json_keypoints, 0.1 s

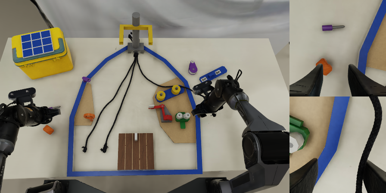R 306 -286 72, -1 0 -100, 38 -93 -1, 54. L 261 352 151, 35 7 -93, 21 -98 0, 30. Camera 9 14 857, 42 -5 -90, -2 -100 5
{"right": {"points": [307.0, -286.9, 191.8, 291.8, -252.1, 72.1, 319.8, -320.6, 71.5]}, "left": {"points": [218.9, 343.4, 262.7, 266.7, 327.8, 150.9, 256.1, 376.8, 150.8]}}

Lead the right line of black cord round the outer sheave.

{"right": {"points": [331.5, -309.1, 187.3, 307.2, -277.1, 67.8, 351.0, -340.7, 66.8]}, "left": {"points": [218.9, 343.2, 262.4, 266.6, 327.5, 150.6, 256.0, 376.7, 150.5]}}
